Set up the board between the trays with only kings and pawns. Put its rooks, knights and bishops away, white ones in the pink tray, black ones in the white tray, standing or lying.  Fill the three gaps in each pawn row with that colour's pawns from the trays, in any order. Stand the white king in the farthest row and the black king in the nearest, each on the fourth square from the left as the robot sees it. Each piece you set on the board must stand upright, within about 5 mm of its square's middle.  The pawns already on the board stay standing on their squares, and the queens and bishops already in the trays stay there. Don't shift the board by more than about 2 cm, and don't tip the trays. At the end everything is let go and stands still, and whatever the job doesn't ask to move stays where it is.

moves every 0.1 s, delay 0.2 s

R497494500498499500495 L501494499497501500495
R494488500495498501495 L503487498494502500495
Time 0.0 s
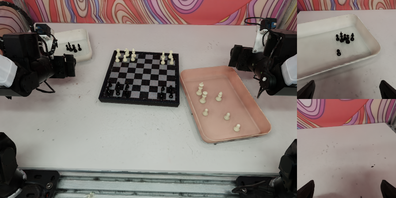C549 R580601390507534594599506491091 L427606385499546589600503499091

R478479503490496501494 L514475493488505500494
R463472506486494501494 L524466489484507500494
R440479506478492501494 L543473474474511501494
R429496500468492499494 L556489458464513502494
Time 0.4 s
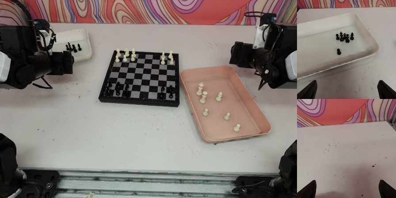C549 R575594392502539592600506495083 L429597384501550586600503497083

R424512495461492496494 L563507445456512504494
R425523491458493493494 L560517438453510507494
R436534488458494490494 L550522439455507509494
R446537484461495488494 L540524443459505510494
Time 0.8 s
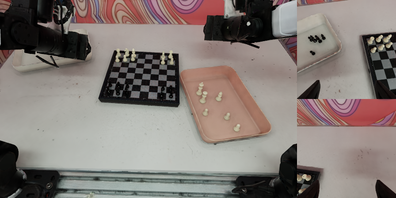C549 R546585399488559580599507510074 L453589375516573567597501476074

R460533483467496488494 L527523451465503510494
R468527483473497488494 L521518458472502509494
R480522484479498490494 L513513468479500507494
R488518486483499491494 L509509475484500505494
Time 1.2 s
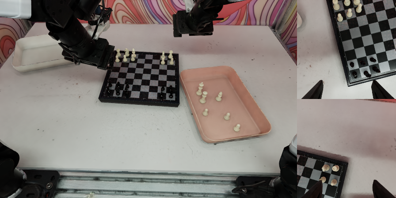C549 R526592400487581557598504517066 L467595362513592537594500467065

R498514487488501493494 L503505483489499504494
R503510490492502495494 L500502489493499503494
R505507492495502497494 L499500492495499502494
R504505494497501497494 L499500493496499501494
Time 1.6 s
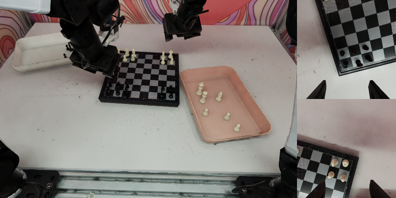C549 R523595398490588547598501519057 L470597357509596527594501466057

R502504496498501498494 L499499494497499501494
R502504496498501498494 L499499495497499501494
R502503497498501498494 L500499496498500501494
R501503498498501498494 L500500497498500501494
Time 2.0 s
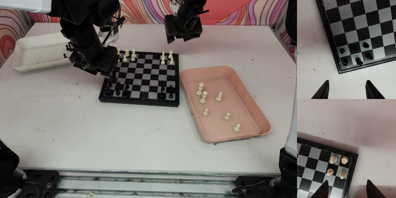C549 R523595397491588546598501518049 L469597356509596526594501467048

R500502499499500499494 L500501498499500500494
R500501500500500500494 L499501499499500500494
R500500501500500500494 L500500500500500500494
R500499501500500500494 L499500500500500500495
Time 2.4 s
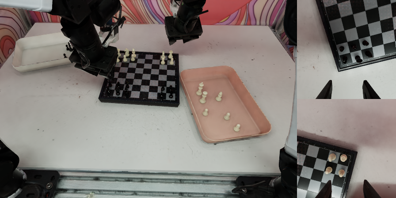C549 R523596396492589544598500517040 L469597355508597524594501467039

hold
hold
hold
hold
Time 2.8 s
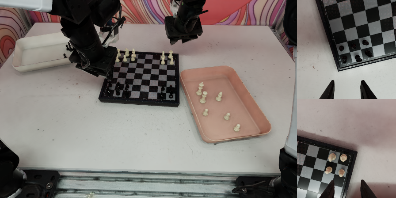C549 R523596396492589544598500517035 L469597355508597524594501467035

R499500502500495500495 L500504503497501501495
R498500502500489500495 L500507506494503502495
R497500505499476500494 L500515509491505503494
R493500507498464500494 L497521510488506504494
R493500511497450499494 L496522506491505504494
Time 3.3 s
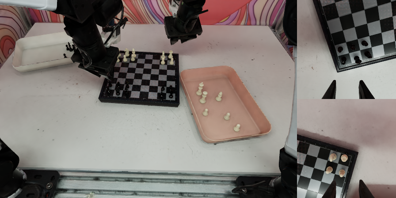C549 R522596396490590543597499525029 L470599357507598520594500465029

R491501510497439498495 L497520501494505502494
R489511505496434498500 L498513498497504501494
R489521498495434498500 L498511499499502500495
R490528490495443498500 L497510498
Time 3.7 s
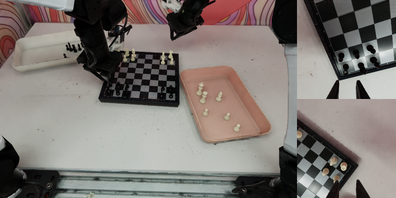C549 R522595404474590534576497565022 L470604359505599513592500462020

R492529486495452499500 L496510497
R495521484495466501500 L496509497
R496511487497477502500 L495508497
R499504489497486503500 L495508496
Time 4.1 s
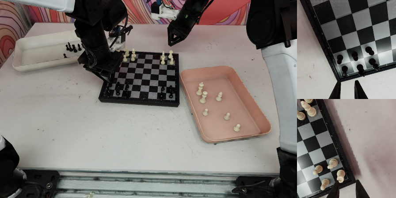C549 R520605405466593516538498593022 L471605359505599513592500461018

R500500492498491503500 L495508496497501501500
R500499493497494503500 L496507497
R500501494497496503500 L498504498
R500501494497497503500 L499502498
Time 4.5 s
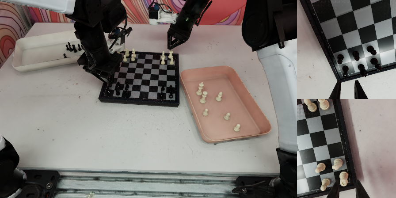C549 R519605404465593513528498596022 L470606359505599512592500461018

R500502494497497503500
R501502494497498502500
R501503495497499502500
R500503496
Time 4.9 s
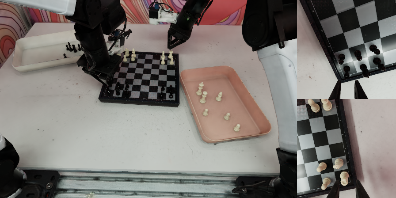C549 R519605404462592512526499596022 L469607358504599511592501460018

R500503496
R500503497
R501503498
hold
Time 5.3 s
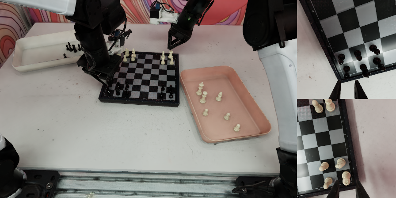C549 R519605403461592510526501597022 L469607358504599511592501460018

hold
hold
hold
hold
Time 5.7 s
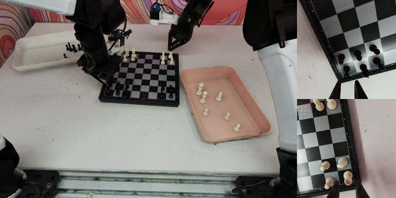C549 R519606402461592509526502597022 L469607358504599511592501460018

R501505501 L500505501
R503510501 L499510501
R503513501 L499515500
R502512504 L499517501
R500507506503500501500 L500515502
R499504507504500501500 L501512503
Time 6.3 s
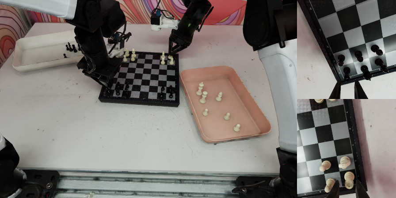C549 R520611401462592507526504596022 L469610357504599511592501460018

R499501506503500501500 L501508503
R499500505 L500505503
R499497505 L500504502
R499497505 L499504501
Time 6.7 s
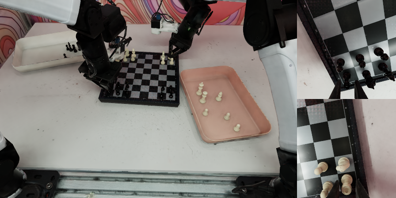C549 R520613401462592508526503596022 L469612358505599512592500460018

R499497504 L499504500
R500497504 L499504500
R500497504 L499503500
R500498503 L499502500
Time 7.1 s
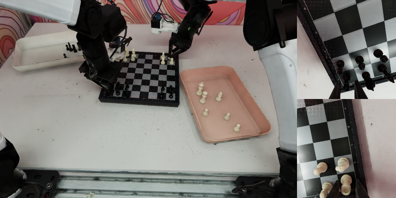C549 R520613402462592508526503596022 L469613358505599512592500460018

R499498503
R499498502
R499498501
R499498501
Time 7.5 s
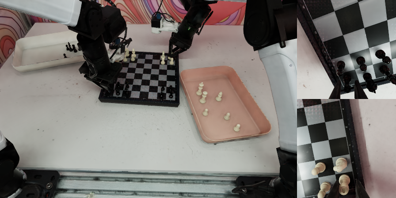C549 R520612402461592509526502596022 L469613358504599511592500460018

R499498501
R499498501
R499498501
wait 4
R500501499500500499495 L500500500500500500495
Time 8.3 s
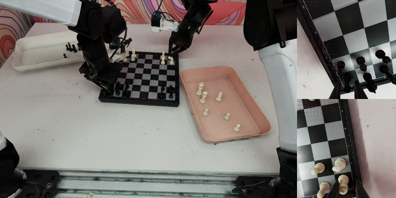C549 R520612403461592509526501596022 L469613358504599511592500460018

R500501499500500499495 L500500500500500500495
R500501499500500500494 L500500500500500500494
R501501500500500500494 L500500500500500500495
R501501500500500499494 L500500500500500500495
R500501499500500499495 L500500500500500500495
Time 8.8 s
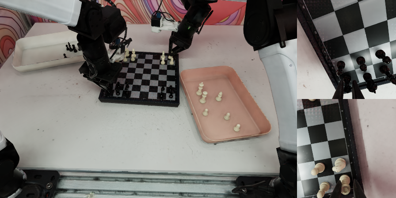C549 R520612403461592509526501596014 L469613358504599511592500460008

R500501499500500500495 L500500500500500500495
R501501500500500500495 L500500500500500500495
R501501500500500500495 L500500500500500500495
R501501499500500499507 L500500500500500500507
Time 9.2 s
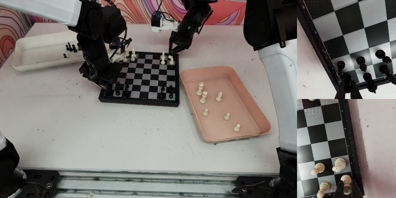C549 R520612403461592510526501596011 L469613358504599511592500460007

R501494499 L500490500
R501488499 L500481500
R501471500 L500463500
R501455501 L501446503
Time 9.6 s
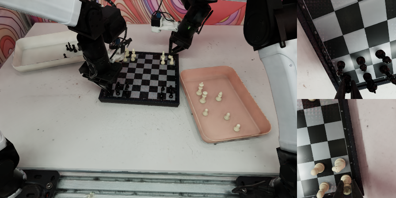C549 R520612403461592510526501596011 L469613358504599510592501460007

R504451496500503500500 L496447510503498499500
R509459488498506499500 L489456513502497499500
R518475476496512498500 L475475522500494500500
R524477471497518499500 L467486531499493501500
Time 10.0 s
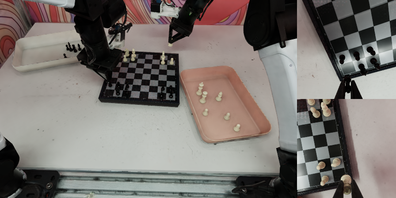C549 R520600404461591512527499596011 L469601362505599512592500462007

R532478466500527500500 L459492547500491501500
R536478471505533501500 L455495557500491501500
R541481472506540501500 L452494563500491500500
R543483474508543501500 L451493564501491500500
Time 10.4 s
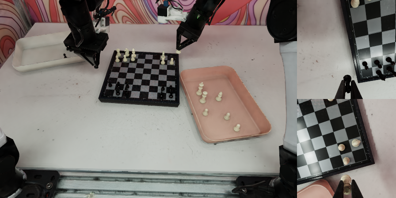C549 R528598388466593511544506590011 L456599375502599511597501474007

R540491479507542501500 L455499559501492500500
R536499482507539501500 L460506552500493500500
R529512490507533502500 L470521540499495500500
R524524493506528501500 L477533532499496499500
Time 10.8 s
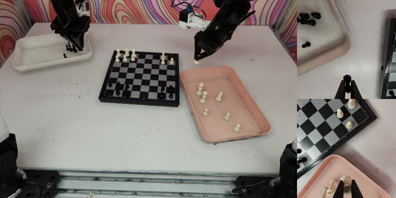C549 R540598375475594524573502568011 L440600398500599514599501487007

R517529501506520502500 L487535519499497499500
R510528508507515502500 L493530517
R505521514508510502500 L499518515504500499500
R501518516508507502500 L501512511504500499500
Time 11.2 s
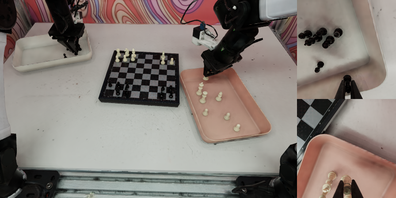C549 R546609368481594527585502552011 L433613404500600508600501492007

R501515515506505502500 L501510506
R501513511504504501500 L501510504
R502507509503504501500 L501507503
R502502508503504501500 L501504503
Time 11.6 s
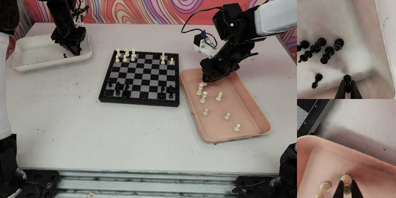C549 R546615370481593532587501549011 L433616406500599511600501492007

R502501506502504500500 L501502502
R503501504502503500500 L501502501
R503502503501503500500 L501502501
R503502503501503500500
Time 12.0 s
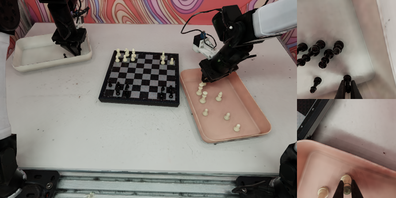C549 R546615371481592533587501549011 L433617407500599512600501492007

R502501503
R502501502
R501501501
hold
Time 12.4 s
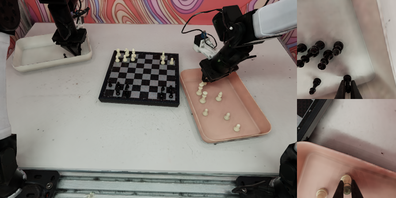C549 R547615372481592535588500547011 L433617407501599511600500492007

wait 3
R500503500 L500501500
R500506500 L500504500
R500505500500500500514 L500503500500500500515
R500503500500500500514 L500503499500500500515
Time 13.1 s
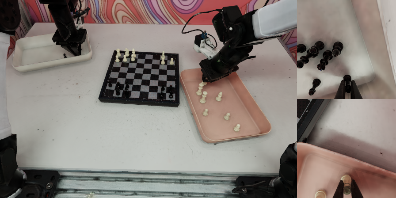C549 R547616372482592535589500546011 L433618407501599512600500492007

R500502499500500500509 L500503499500500500510
L500502499
hold
hold
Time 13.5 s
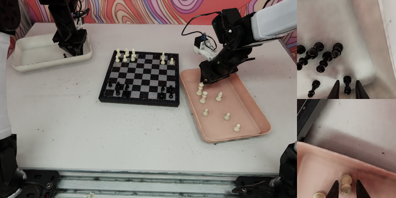C549 R547617372482592535589500546024 L433618407501599512600500492021

R500493500 L500490499
R500488500 L500480499
R500474500 L501459498
R500459501 L501438500501501500500
R498449501 L509440493502504500500
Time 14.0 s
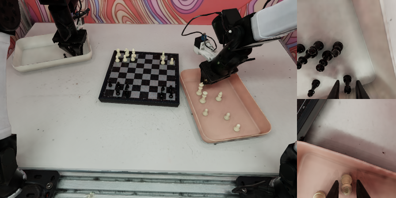C549 R547617371482593533589500546024 L433616406501599510600500492021

R498448497 L516451481502508500500
R498465483500501500495 L529469460501514500500
R498479472498502499495 L542477450503520500500
R496488461498504499500 L556480443507527499500
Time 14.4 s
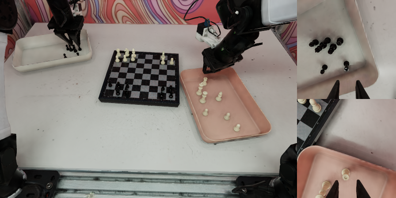C549 R547604372482591537589500545023 L435605403501599511599500488021

R494494451498505500500 L563479446511530497500
R494499446498506500500 L566479447513532496500
R495501447499508500500 L566481448514532494500
R496510453500508500500 L562484452513530494500
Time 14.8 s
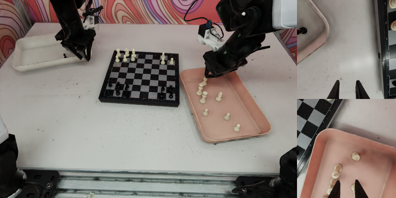C549 R544602359483592536590500543020 L452604379505599510592500460021

R497517459500508500500 L557487454511528494500
R499520470500508500500 L547496466510522494500
R497517481502507500500 L538506472508518494500
R497509493504505501500 L525509485507511495500
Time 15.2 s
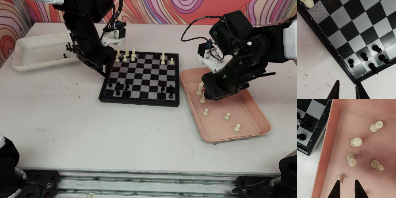C549 R543609343486593533592500539020 L470603361513598513575499433021

R496504500504503502500 L518506495506507496500
R497498504504502502500 L513496504507504496500
R496496505504501502500 L510492506506503496500
R497496503503500501500 L507491504505502497500
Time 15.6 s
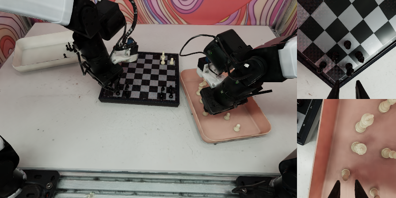C549 R543613340487593534594500535020 L474609355515598514569499427021

R498496502 L506492502504502497500
R498497501 L505492501503502498500
R498497500 L505492501503502498500
R498497500 L505491501503502498500
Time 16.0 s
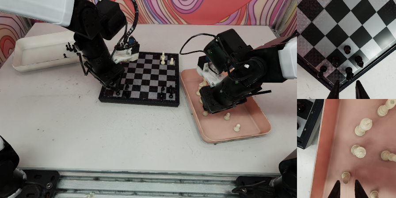C549 R542613341487593536594500534020 L475609356516597515568500427021

R499497500 L504492502503501498500
R500498500 L502495502
L501498501
hold
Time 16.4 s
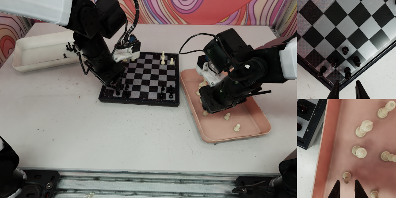C549 R542612341486592537594500535020 L476606356518597517567500426021

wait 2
R500505499 L500506500
R500510499 L501511500
R500513500 L501516500
R499515501 L501519500
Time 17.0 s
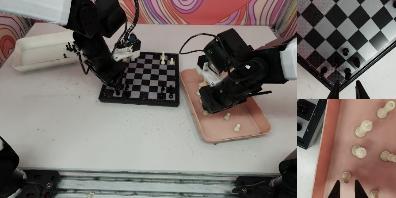C549 R542613340486592537594500535020 L476607356519597518567501426021

R498513502 L501518500
R498510503 L500517500
R497505503 L500513500
R498503503 L500510500
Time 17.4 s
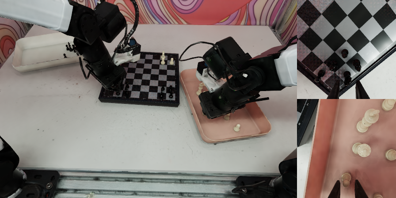C549 R542617340487592536594500535020 L476610356520596519567501426021

R498502502 L500509500
R500503501 L499509499
R500503501 L499508499
R500503500 L499505499
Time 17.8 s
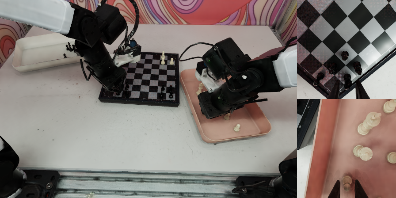C549 R542617341486592538594500535020 L477612356519596519567501426021

R500503500 L499502499
hold
hold
hold
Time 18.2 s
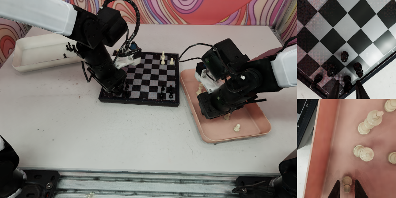C549 R542618341486592537594500535020 L477613356519597518567501426021

hold
R500500500500501500495 L500500500500500500495
R500500500500501500495 L500500500500500500495
R500500500500500500494 L500500500500500500494
R500500500500500500494 L500500500500500500494
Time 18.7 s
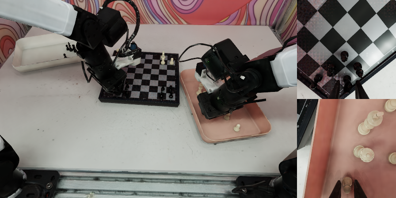C549 R542618341487592537594500534015 L477613356519597518567501426017

R500500500500500500495 L500500500500500500494
R500500500500500500495 L500500500500500500495
R500500500500500500495 L500500500500500500495
R500500500500500500495 L500500500500500500495
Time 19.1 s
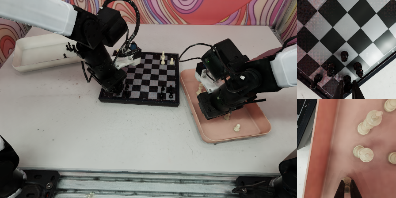C549 R542618341487592537594500534008 L477613356519597518567501426011

R500500500500500500495 L500500500500500500495
R500500500500500500495 L500500500500500500507
R500491500500500500507 L500491500
R500483500 L500482500
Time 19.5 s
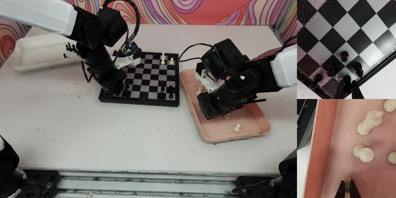C549 R542618341487592537594500534008 L477613356519597518567501426011

R500463501 L497464502
R498444503 L496447504500498500500
R493440508 L486448512502494499500
R492447509 L474459515502490499500
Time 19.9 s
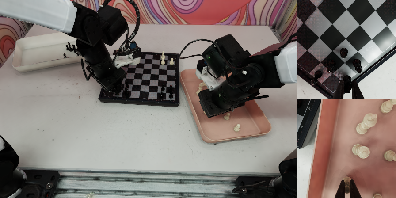C549 R541610342486591538594500534008 L476608356518597516567500426011

R487471514496499497500 L452478521499483500500
R482486522495499496500 L441488528499478501500
R471497535496498497500 L433488537500474500500
R462497546498498499500 L431488543502472500500
